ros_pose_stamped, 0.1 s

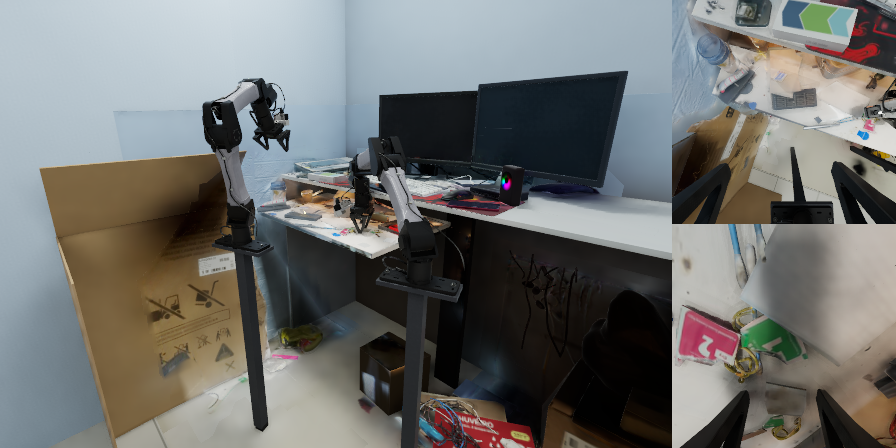R 351 16 14, 0 -1 -100, 99 12 0, 63. L 282 354 317, 48 2 -88, -2 -100 -3, 92. Camera -828 -527 450, 83 46 -31, 48 -88 -2
right_pose: {position: {x: 0.3510, y: 0.0162, z: 0.0141}, orientation: {x: 0.662, y: 0.750, z: -0.002, w: 0.002}}
right_gripper: {position: 0.0629}
left_pose: {position: {x: 0.2818, y: 0.3540, z: 0.3171}, orientation: {x: -0.969, y: 0.012, z: -0.247, w: 0.012}}
left_gripper: {position: 0.0920}

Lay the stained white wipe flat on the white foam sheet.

right_pose: {position: {x: 0.3499, y: 0.0144, z: 0.0181}, orientation: {x: 0.665, y: 0.747, z: -0.007, w: 0.002}}
right_gripper: {position: 0.0635}
left_pose: {position: {x: 0.2817, y: 0.3539, z: 0.3172}, orientation: {x: -0.969, y: 0.012, z: -0.248, w: 0.011}}
